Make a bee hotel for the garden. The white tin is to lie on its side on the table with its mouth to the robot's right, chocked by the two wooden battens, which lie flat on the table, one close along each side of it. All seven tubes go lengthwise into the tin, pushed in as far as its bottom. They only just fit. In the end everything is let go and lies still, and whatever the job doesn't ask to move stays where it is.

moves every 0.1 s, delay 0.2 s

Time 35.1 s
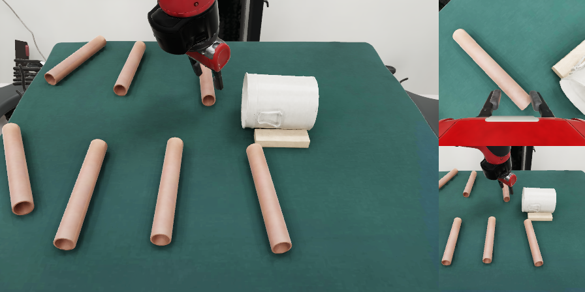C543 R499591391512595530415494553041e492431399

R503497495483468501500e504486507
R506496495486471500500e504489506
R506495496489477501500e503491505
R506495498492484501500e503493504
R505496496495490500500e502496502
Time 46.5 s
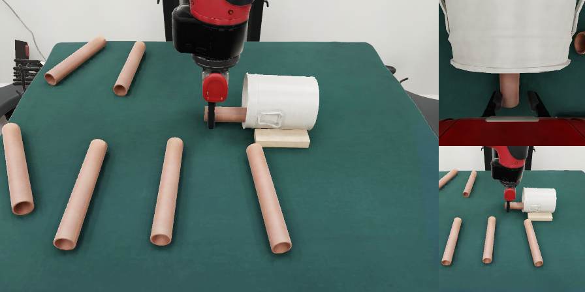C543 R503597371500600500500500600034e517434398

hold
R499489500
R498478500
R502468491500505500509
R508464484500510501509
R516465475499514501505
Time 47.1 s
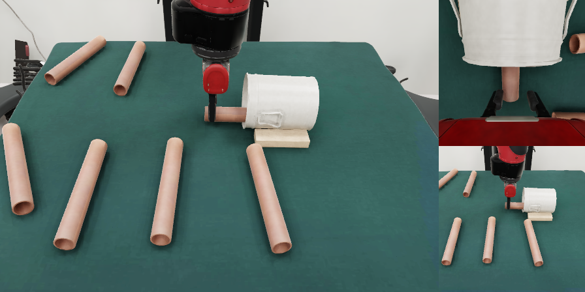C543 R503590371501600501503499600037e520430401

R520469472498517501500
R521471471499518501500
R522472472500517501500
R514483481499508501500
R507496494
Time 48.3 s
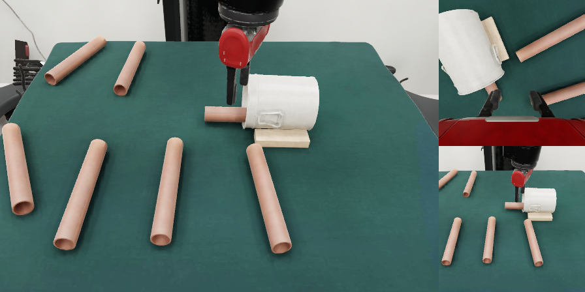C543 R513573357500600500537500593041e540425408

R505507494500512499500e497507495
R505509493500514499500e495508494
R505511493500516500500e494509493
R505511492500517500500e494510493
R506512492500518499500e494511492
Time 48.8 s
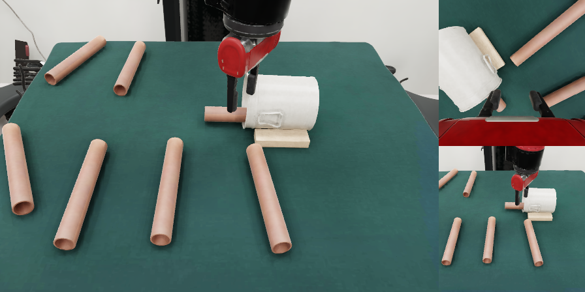C543 R515577355500600500559500581041e539428406

R505512492500519499500e493511492
R505513492500519499500e493512492
R505512491500519500500e493512492
R505512492501520500500e493512492
R505512491500519500500e493512493
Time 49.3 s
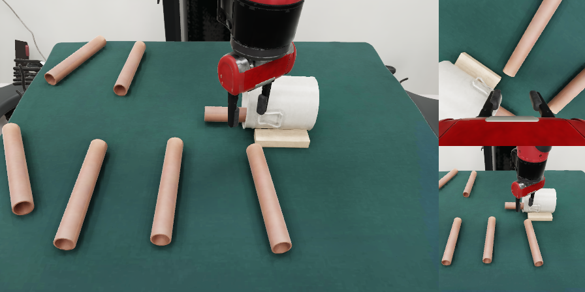C543 R518582351500600500584500554041e536433403

R503512492500518500500e493511493
R503511494500516500500e494510494
R503509494500515500500e494509495
R503508495500513500500e495508495
R502507495500510500500e495507496
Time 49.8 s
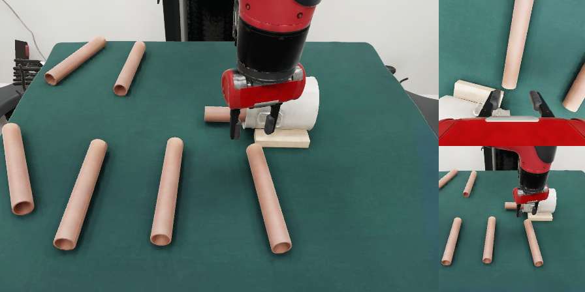C543 R520587348500600500597500524041e534438400

R501505496500508500500e496505497
R500503497500505499500e497503498
Re498501499
hold
hold
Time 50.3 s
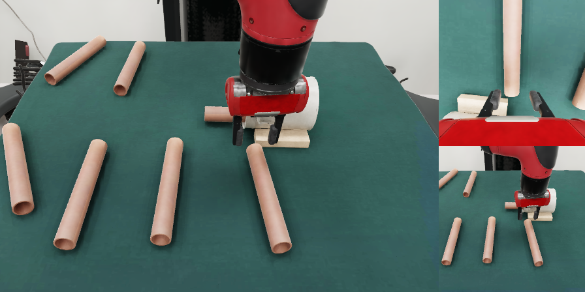C543 R521589346500600500599500512041e533440399

hold
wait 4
R500504500
R500508500
R501511500
R501511499
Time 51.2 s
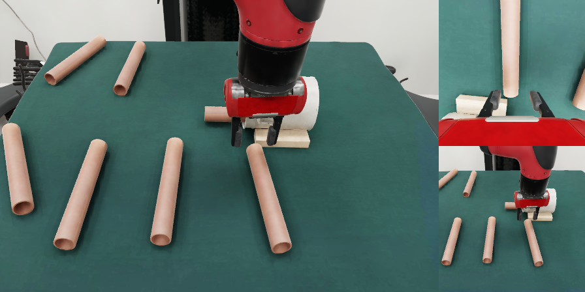C543 R520591347500600500599500512041e532441398

R501511499
R501510499
R501510500
R501511499
R501507499500500500473
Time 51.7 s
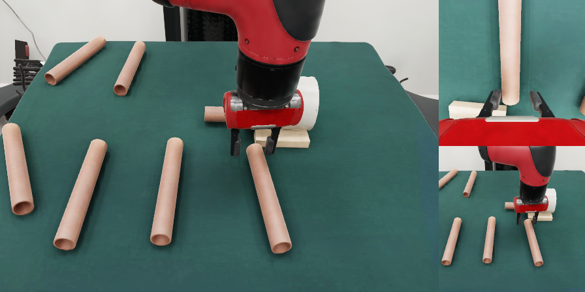C543 R520596347500600500599500512041e532445397

R501502499500500500473
R501500499500499500485
R501499499500499500489
R501499499500500500489
R501499499499500500489
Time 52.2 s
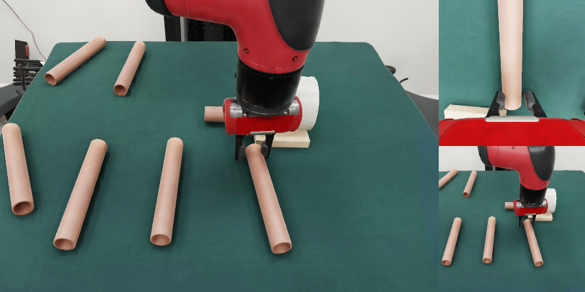C543 R520598347500600500599500512026e532446397

R501488499
R501476500
R488459502500495500490
R476450507501490499490
R462450510501487498490
R455455511502484497490
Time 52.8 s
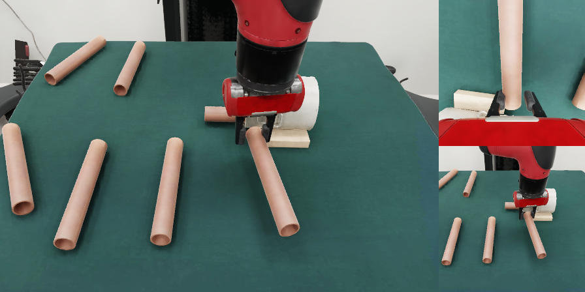C543 R517585349501600502598499521026e528436400

R452458513502483497490
R452458512501484497490
R452458514502484497490
R452458513502484497490
R469474506500492499490
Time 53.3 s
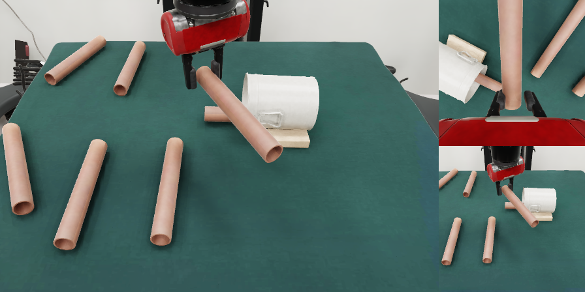C543 R497565358505599509584491553026e512419405

R487489499
R500499500
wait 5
R498502500500498500490e498502499
R494508500501493499490e496507495
R489517501502487499490e491514490
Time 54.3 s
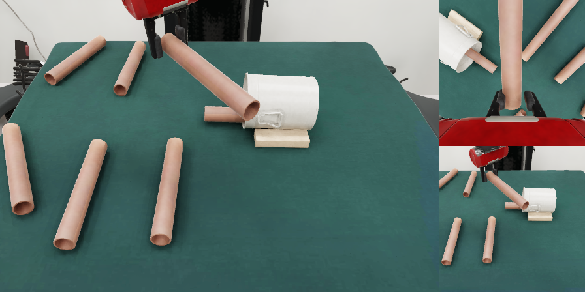C543 R489559359505599509580490560026e504414408

R483526503504483499490e487521485
R479533505505478498490e484527482
R477538505504475497490e482531481
R476541508505474497490e481534482
R475542510506475496490e481535482
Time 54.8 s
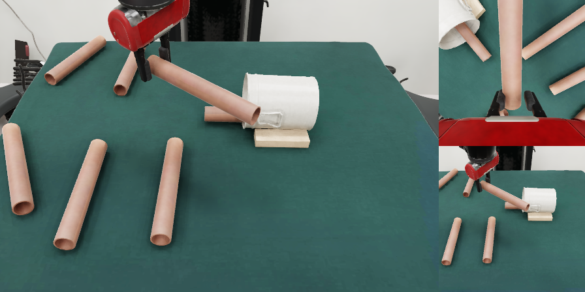C543 R481571360503599516551485585026e499423403

R477541511506476495490e481535484
R478538512505478496490e483532487
R481532512505482497490e485528490
R485525509504487498490e488522493
R491516505502492498490e492514496
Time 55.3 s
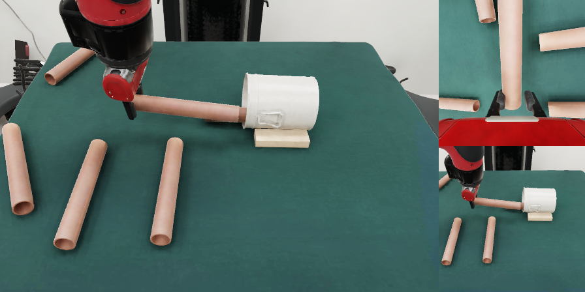C543 R471589365501597526508474596026e492437396

R496507503501497499490e496507498
R498502501
hold
hold
hold
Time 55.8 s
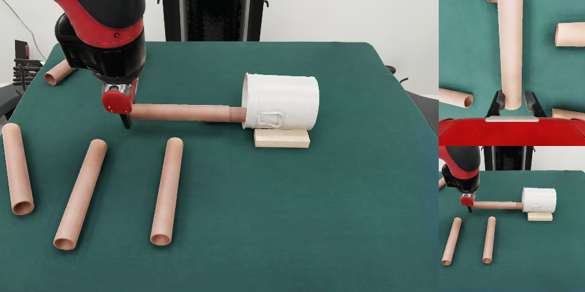C543 R469592366500596528501472596026e490442394

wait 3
R504500500
R509500500502500500490
R513499500
R515499498502499500490
R515499499
R516500498
R517500499
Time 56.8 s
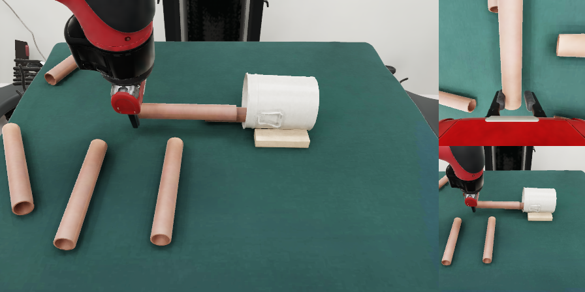C543 R473592366500595531501469595026e493442394

R517500500
R518500499
R518499499
R519499498
R519499499
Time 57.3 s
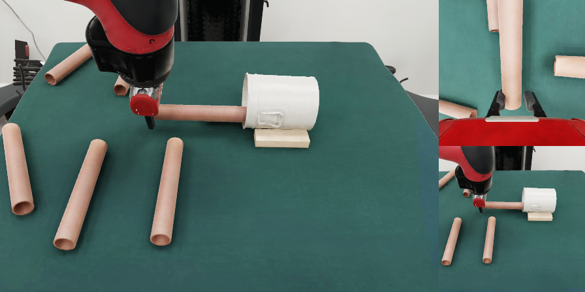C543 R480592367500595531501469595026e498442394

R519499499
R519499499
R519499498
R519499498
R518499499
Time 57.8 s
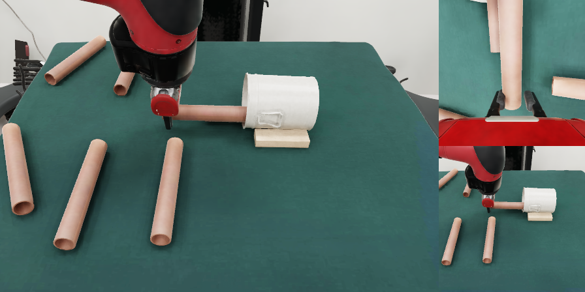C543 R487592367500595531501469595026e502442394

R517499499
R513499499
R513499498
R513499499
R513499499
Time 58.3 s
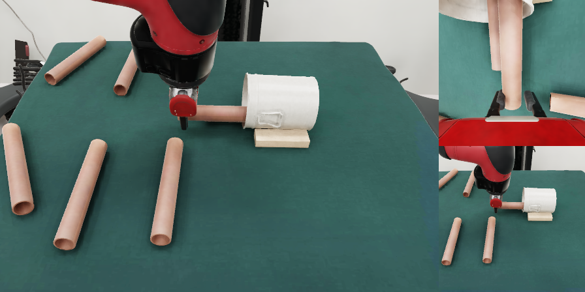C543 R493592366500595531501469595026e506442394

R513500499
R512500499
R511500499
R510501499
R509501499
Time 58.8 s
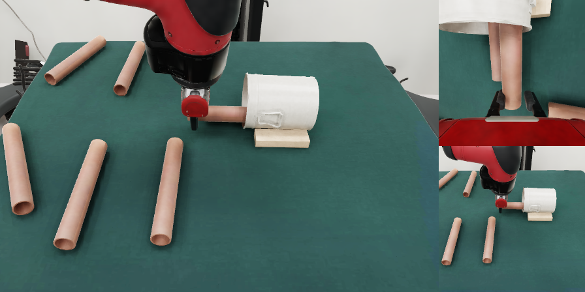C543 R497592366500595531501469595026e509442394

R509502499
R509502499
R508501499
R508501499
R506501499
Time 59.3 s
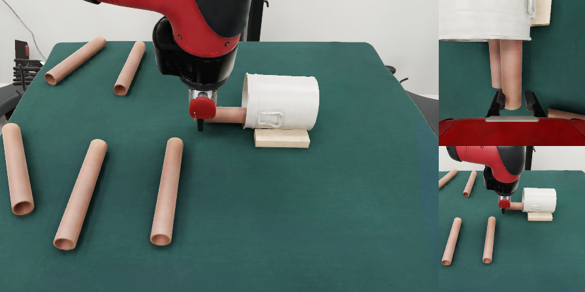C543 R499593366500595531501469595026e510442394

R506501499
R506501499
R507501499
R508501499
R508501498
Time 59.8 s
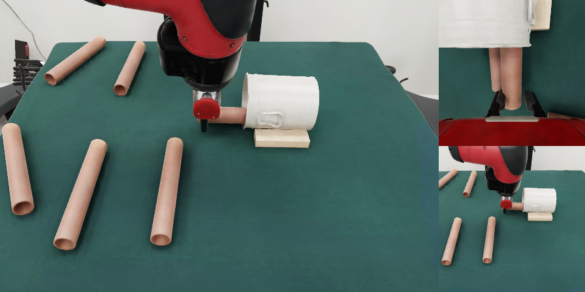C543 R501593366500595531501469595026e511443394

R507501498
R507501499
R507500500
R507500499
R506500499
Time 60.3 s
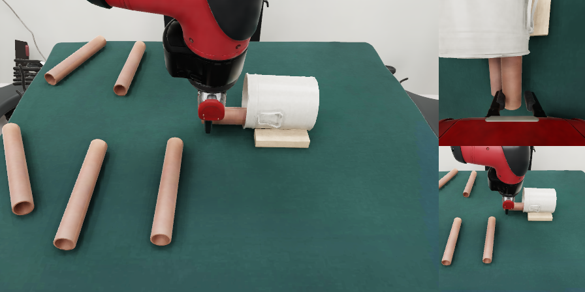C543 R502593366500595531501469595026e512443394

R504500500
R503500500
R503500500
R503500500
R502500500
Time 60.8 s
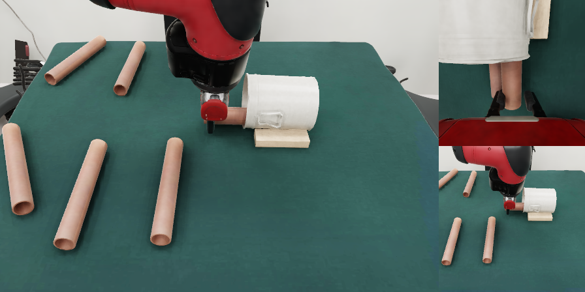C543 R503593366500595531501469595026e513443394

hold
hold
hold
R500500499501500500514
R500500499501500500508
hold
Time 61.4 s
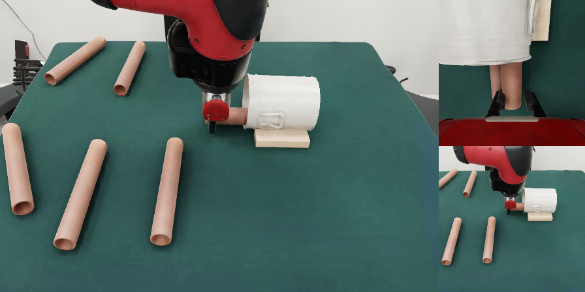C543 R504593366500595531501469595029e513443394

hold
hold
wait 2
R499489497
R498479494
R498474487498505501508
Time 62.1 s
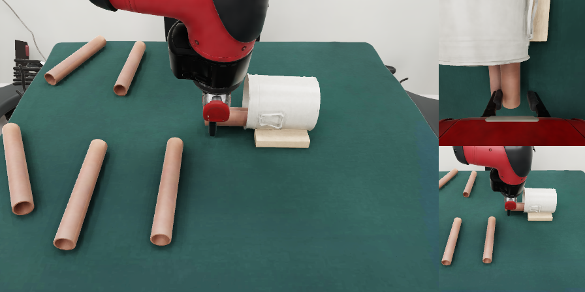C543 R504593366500595532501468595034e513442395

R498476485497510502508
R498486492499506501505
R498494498
hold
hold
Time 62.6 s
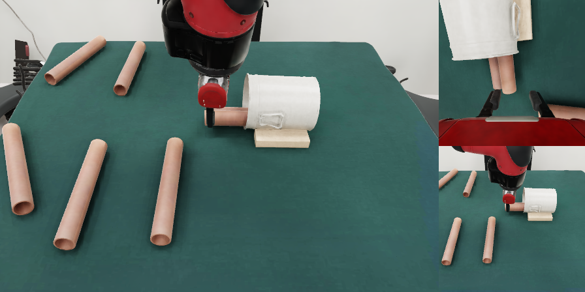C543 R504584362502595530509470595041e514438396

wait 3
R498500499499502501500e500499500
R498500498499505502500e499499500
R497501498498508502500e498500500
R496503496497512503500e497500500
R494504496497517504500e495500499
R493504495496519504500e494500499
